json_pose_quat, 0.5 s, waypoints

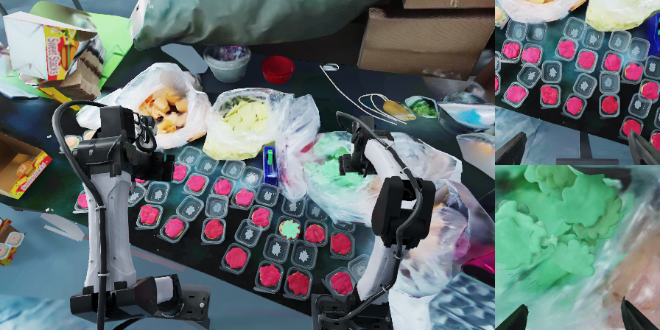R 443 -305 134, 21 -21 -96, -2 -98 21, 80. L 268 301 362, 47 -1 -88, -1 -100 0, 92. Camera -109 37 975, 55 4 -83, 7 -100 0
{"right": {"position": [0.443, -0.305, 0.134], "rotation": [0.107, 0.989, 0.003, 0.104], "gripper": 0.080}, "left": {"position": [0.268, 0.301, 0.362], "rotation": [0.003, 0.970, -0.005, 0.242], "gripper": 0.092}}

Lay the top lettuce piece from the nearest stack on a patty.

{"right": {"position": [0.456, -0.312, 0.065], "rotation": [0.129, 0.986, -0.010, 0.110]}}
